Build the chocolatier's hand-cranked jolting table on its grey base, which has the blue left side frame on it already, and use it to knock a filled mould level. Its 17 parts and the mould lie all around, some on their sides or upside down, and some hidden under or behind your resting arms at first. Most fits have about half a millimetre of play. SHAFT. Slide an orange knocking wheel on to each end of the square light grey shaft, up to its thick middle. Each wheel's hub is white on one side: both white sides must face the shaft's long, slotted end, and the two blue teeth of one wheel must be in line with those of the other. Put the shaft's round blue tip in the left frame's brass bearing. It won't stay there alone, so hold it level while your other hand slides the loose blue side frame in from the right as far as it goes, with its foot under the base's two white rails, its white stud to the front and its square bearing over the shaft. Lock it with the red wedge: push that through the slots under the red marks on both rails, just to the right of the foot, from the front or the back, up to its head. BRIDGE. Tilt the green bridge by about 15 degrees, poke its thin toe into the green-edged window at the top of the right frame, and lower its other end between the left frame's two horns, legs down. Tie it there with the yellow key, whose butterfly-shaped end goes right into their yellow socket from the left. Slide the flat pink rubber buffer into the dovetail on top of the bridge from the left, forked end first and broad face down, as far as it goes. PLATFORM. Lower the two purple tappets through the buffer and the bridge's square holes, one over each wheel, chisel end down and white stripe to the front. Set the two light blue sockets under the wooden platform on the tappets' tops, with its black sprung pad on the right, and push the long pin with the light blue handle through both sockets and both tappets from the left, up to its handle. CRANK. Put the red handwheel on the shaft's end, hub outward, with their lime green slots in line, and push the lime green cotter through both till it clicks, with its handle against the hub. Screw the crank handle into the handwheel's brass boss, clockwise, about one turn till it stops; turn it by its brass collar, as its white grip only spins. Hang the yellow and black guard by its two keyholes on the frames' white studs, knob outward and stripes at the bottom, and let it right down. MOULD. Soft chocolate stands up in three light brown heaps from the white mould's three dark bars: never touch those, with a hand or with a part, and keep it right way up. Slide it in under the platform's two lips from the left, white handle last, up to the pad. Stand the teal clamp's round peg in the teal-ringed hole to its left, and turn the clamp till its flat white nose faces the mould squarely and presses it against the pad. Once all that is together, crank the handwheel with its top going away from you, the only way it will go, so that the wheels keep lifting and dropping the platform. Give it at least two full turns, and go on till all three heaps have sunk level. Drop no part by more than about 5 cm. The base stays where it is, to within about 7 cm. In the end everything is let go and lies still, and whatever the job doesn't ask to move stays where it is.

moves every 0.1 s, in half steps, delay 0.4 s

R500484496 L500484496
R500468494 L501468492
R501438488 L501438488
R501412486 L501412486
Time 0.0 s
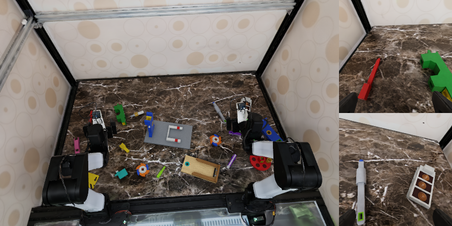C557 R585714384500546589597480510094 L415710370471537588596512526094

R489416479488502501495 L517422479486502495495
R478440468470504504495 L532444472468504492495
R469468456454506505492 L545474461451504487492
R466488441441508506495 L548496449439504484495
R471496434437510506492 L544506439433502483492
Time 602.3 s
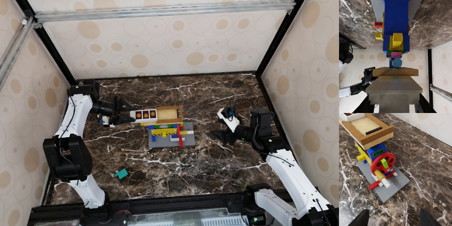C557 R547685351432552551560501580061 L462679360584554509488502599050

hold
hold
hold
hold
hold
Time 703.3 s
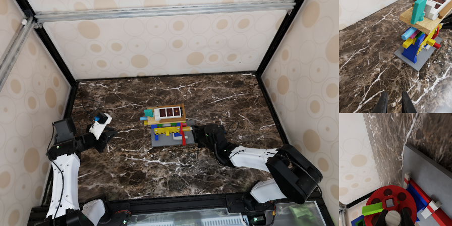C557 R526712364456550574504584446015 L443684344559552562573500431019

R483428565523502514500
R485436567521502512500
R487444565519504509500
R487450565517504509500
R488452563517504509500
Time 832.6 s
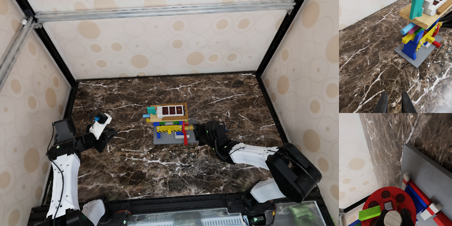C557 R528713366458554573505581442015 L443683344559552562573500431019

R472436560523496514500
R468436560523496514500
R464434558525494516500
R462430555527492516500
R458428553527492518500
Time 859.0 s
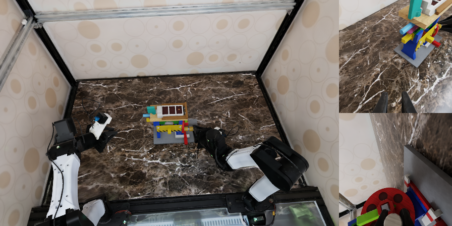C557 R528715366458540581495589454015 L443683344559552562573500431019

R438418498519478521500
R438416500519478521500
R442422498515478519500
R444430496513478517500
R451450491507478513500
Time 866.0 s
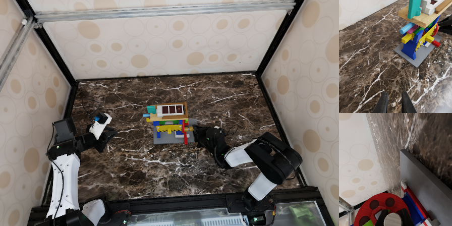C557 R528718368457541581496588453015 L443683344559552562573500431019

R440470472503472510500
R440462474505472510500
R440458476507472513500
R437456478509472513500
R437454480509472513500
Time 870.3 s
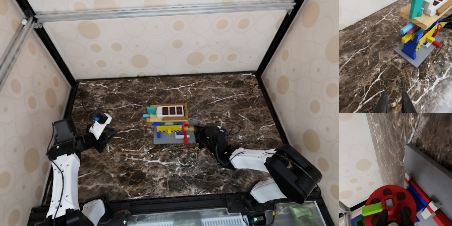C557 R529712364460548578500586448015 L443683344559552562573500431019

R459418535521486516500
R461412545523490518500
R464404554527494518500
R466412556525494518500
R466418554525494518500
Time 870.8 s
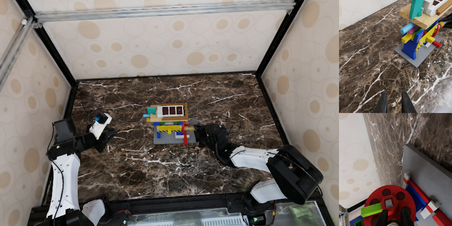C557 R529712364459551576502584446015 L443683344559552562573500431019

R468424554523494516500
R470430554521496516500
R472436554519496513500
R474442554519496511500
R474448554517496511500
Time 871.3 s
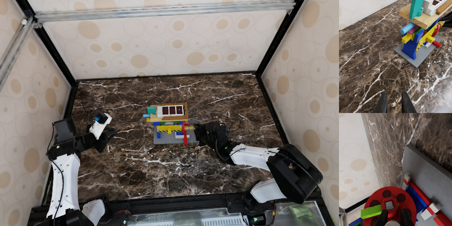C557 R529712366458552574504583444015 L443683344559552562573500431019

R474454552517496509500
R475452548517496511500
R473452546517496511500
R471454548517494511500
R465452548517492511500
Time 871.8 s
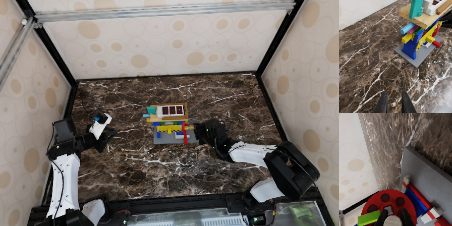C557 R529714368458554573505581442015 L443683344559552562573500431019

R461450547517490513500
R459440547521490516500
R455432545523490520500
R455428545523490520500
R455424545525490520500
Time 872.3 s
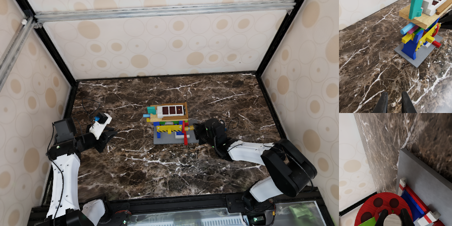C557 R529716368458557571507580440015 L443683344559552562573500431019

R457424545525492520500
R457424545525492520500
R457424545525492520500
R457422545525492520500
R457422545525492520500
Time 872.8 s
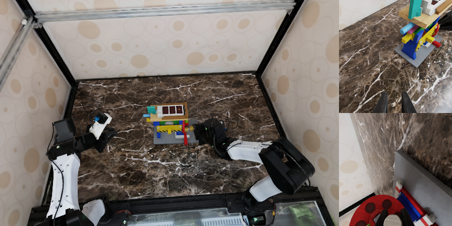C557 R529718368458558570508579439015 L443683344559552562573500431019

R457424545525492520500
R453486511523488522500
R450548474521484521500
R448544470519482521500
R442534464509476513500
R444528464496472504500
R444524464492472501500
R445524462490470499500
R445520462492472501500
R446514464492472501500
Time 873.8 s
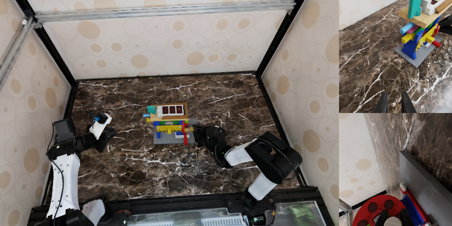C557 R528719368456542580497588452015 L443683344559552562573500431019

R448510466494472502500
R452512467494474500500
R458512467494476498500
R462514467492478497500
R466518470492480495500
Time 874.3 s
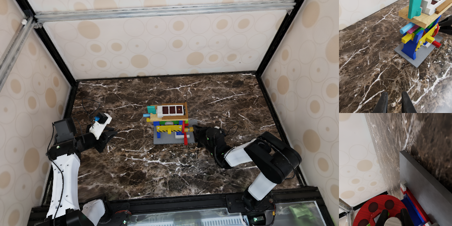C557 R529719368457542580496588452015 L443683344559552562573500431019

R466518472492478495500
R466518472492478495500
R466518472492478495500
R466520472492478495500
R466518472492478495500
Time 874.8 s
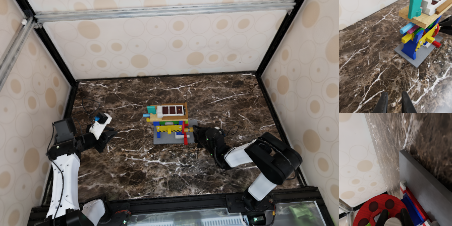C557 R529719368458542581496588452015 L443683344559552562573500431019

R466518472492478497500
R466518474492478497500
R466518474492478497500
R462520475492476497500
R457522479492474497500
R456518477492472499500
R454514475494472502500
R454508473496472502500
R454502471496472502500
R450486468500472506500
R444472468503472508500
R444464470505472510500
R444458474507474513500
R443452478509474515500
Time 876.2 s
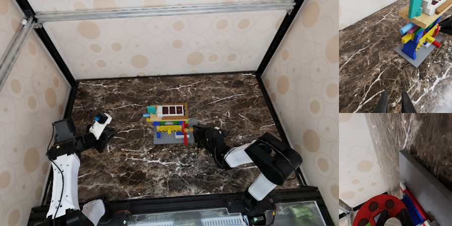C557 R529718367459542581496588452015 L443683344559552562573500431019

R443444480511476515500
R445438484511476517500
R445432486513478519500
R445428490515478519500
R444424494515478521500
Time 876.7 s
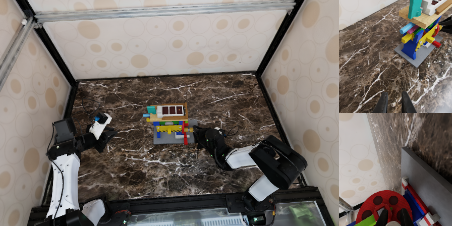C557 R528716366459542581497588453015 L443683344559552562573500431019

R446430492513478519500
R451438491511478517500
R450436495511480517500
R450434497511480517500
R447414506517482521500
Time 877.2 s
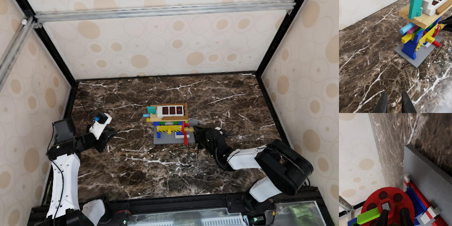C557 R529714365459542581498588452015 L443683344559552562573500431019

R445392516524484526500
R446390520524484528500
R448386522526486528500
R450384527526486528500
R452380529528488528500
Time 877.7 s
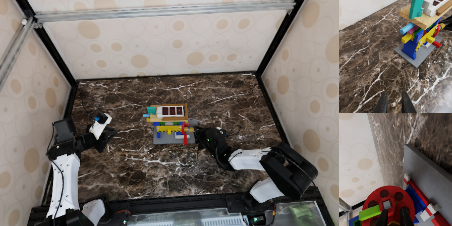C557 R529713364459545579499587450015 L443683344559552562573500431019

R454380533528488528500
R455378535530488528500
R457380539528488528500
R457382541528490528500
R459392539524490524500
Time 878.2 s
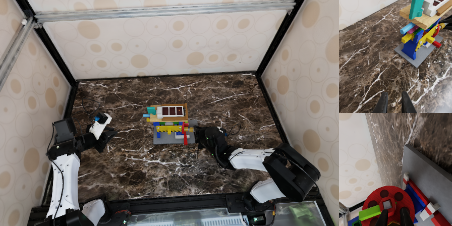C557 R529713364460548578501586448015 L443683344559552562573500431019

R461404535523490522500
R462414531521488521500
R462420527519486521500
R462426525517486519500
R464430524517488519500
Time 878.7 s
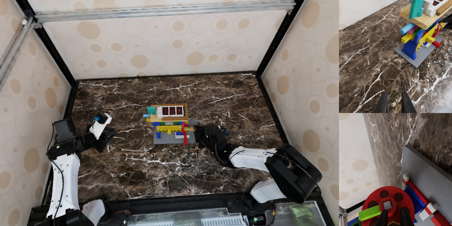C557 R529713364461551577504584446015 L443683344559552562573500431019

R464434522515488517500
R465440518513486517500
R465446516511486515500
R465450514511486515500
R465450514511486515500
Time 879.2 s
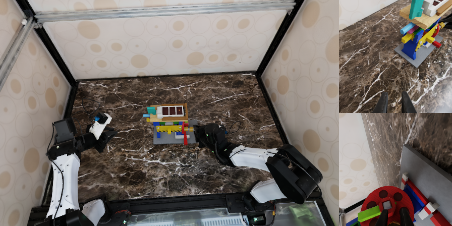C557 R529713364460552575504583445015 L443683344559552562573500431019

R465448514511486515500
R465448514511486515500
R465448514511486515500
R465448514511486515500
R465448514511486515500
R465450514513486515500
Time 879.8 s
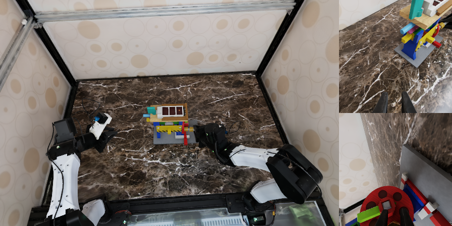C557 R529713364459553575505583444015 L443683344559552562573500431019

R465450512513488515500
R465450512513490517500
R467450512513490517500
R462440505522492524500
R454432497530492532500
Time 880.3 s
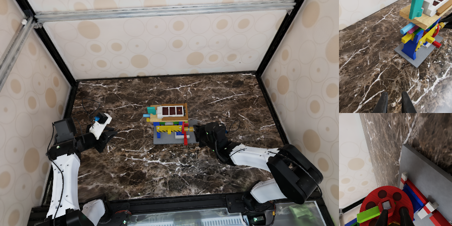C557 R529713364459553574506582444015 L443683344559552562573500431019

R449400512541496539500
R444368528547498545500
R446368532543496543500
R446370532541494543500
R448368532539494543500
R448368532539494543500
R448368532539494543500
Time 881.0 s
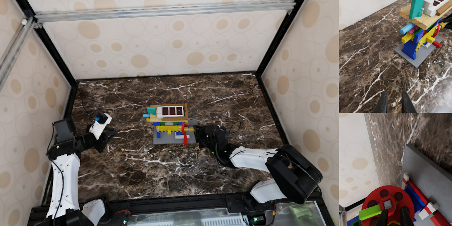C557 R529713364460550577505585448015 L443683344559552562573500431019

R448368532539494543500
R448368532539494543500
R448368532539494543500
R448368532539494543500
R448368532539494543500
R448368532539494543500
R448368532539494543500
R448368532539494543500
R448368532539494543500
R448368532539494543500
R448368532539494543500
R500500500500500500500
hold
R498496502
R498496502
R498494502
R470456502515494519500
R444418504528488534500
R438380520539490543500
R433344537551494552500
R435342538549494552500
R435342538547492551500
R439342538547492549500
R441340540545494549500
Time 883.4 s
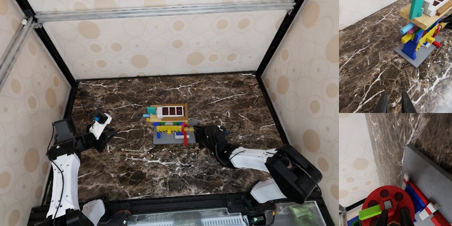C557 R529713364460549578504586448015 L443683344559552562573500431019

R441340540545494547500
R443340542545494547500
R445338544545494547500
R447338546545496547500
R447338546545496545500
R448338549543496545500
R450340549543496545500
R452342551543498545500
R454344549541498543500
R456348549541498543500
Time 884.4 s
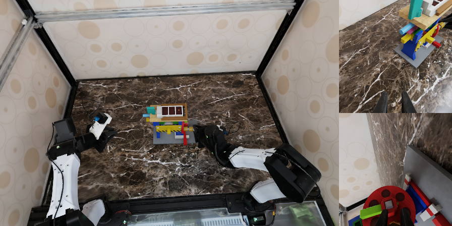C557 R528712365460548578504586449015 L443683344559552562573500431019

R457354547539496541500
R459362543537496539500
R461376539532496536500
R462388533528494532500
R462408525520492527500
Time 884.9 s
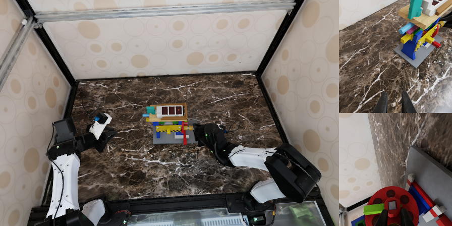C557 R528711366460548578504586449015 L443683344559552562573500431019

R465428518514490523500
R463444509509488521500
R464460501505484516500
R464458501505486516500
R464458503507486517500
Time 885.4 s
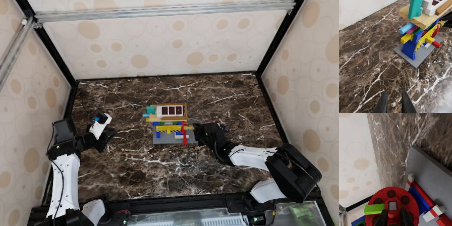C557 R528711366460550577505585448015 L443683344559552562573500431019

R466456504509488517500
R466456504509488519500
R466456504509488519500
R466456504509488519500
R466456504509488519500
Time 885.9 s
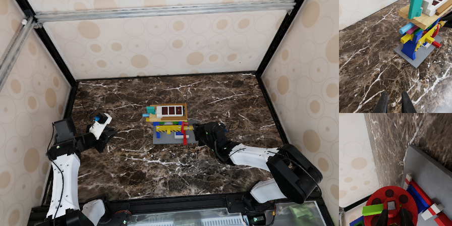C557 R528711366459551575506584446015 L443683344559552562573500431019

R466456504509488519500
R461428509522492526500
R457400513534496534500
R454362533545500543500
R456364533545500543500
R452328551555502552500
R452328551555502552500
R450330549555502552500
R450332549553500550500
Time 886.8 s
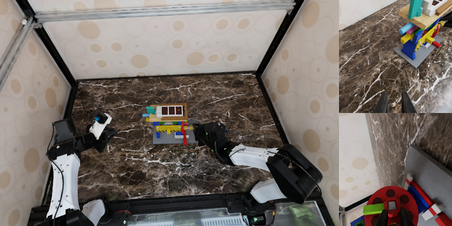C557 R528711366459550576505585447015 L443683344559552562573500431019

R451342543549500548500
R451350537545498545500
R451350537545496545500
R451352537545496545500
R451352537545496545500
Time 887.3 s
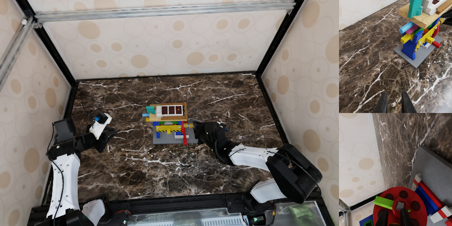C557 R528708367460546579503587451015 L443683344559552562573500431019

R451352537545496545500
R451352537543496545500
R451352535543496545500
R451352535543496545500
R451352535543496545500
R500500500500500500500
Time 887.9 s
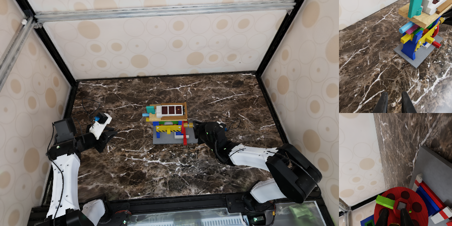C557 R528708367460546579503587451015 L443683344559552562573500431019

hold
R498496502
R498492504
R498490504
R498490504
R482472505505494510500
R466454506505486518500
R469440518511490521500
R470426528516494523500
R472426534519496521500
R475428538519498521500
R475436538517498519500
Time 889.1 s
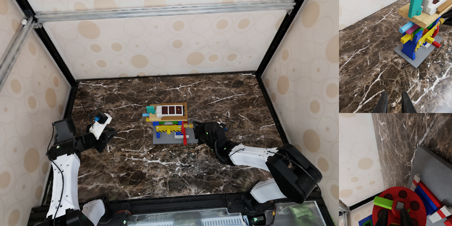C557 R528709367459547578503586450015 L443683344559552562573500431019

R477442541515498517500
R479450541513498515500
R481456541511498515500
R481464539511498513500
R483472539509500511500
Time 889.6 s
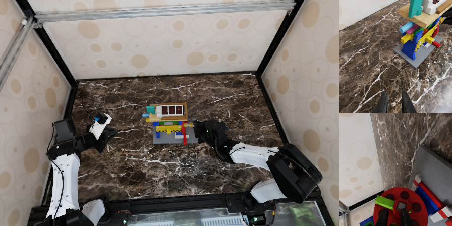C557 R528709368459548577504586448015 L443683344559552562573500431019

R483474537509500511500
R484478535509498511500
R478480533509496511500
R474480532509494511500
R480496531506496506500
